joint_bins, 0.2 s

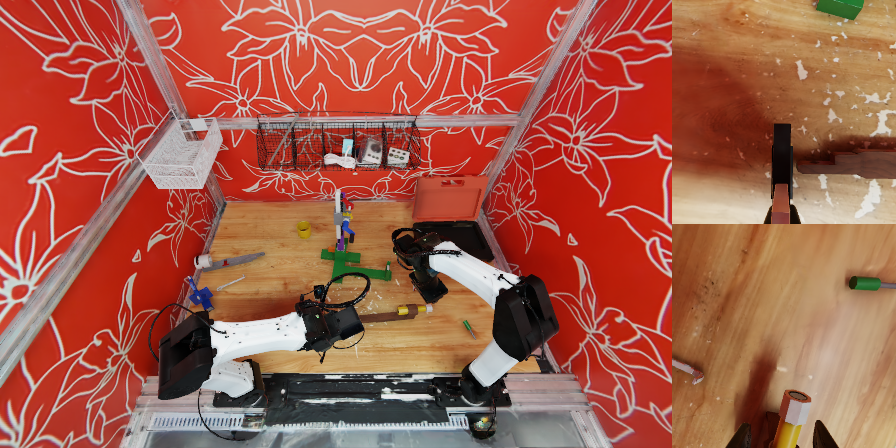R joints 30 95 72 -78 16 98, 239 -222 100, -3 -33 -95, -92 -36 15, 34. L joints -68 78 46 -47 -28 -72, 164 102 74, 50 2 -87, 11 -99 4, 6. Camera -138 59 881, 65 1 -76, 0 -100 -1

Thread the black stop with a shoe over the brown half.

128 128 128 128 128 128 88 127 129 129 127 127 126 0
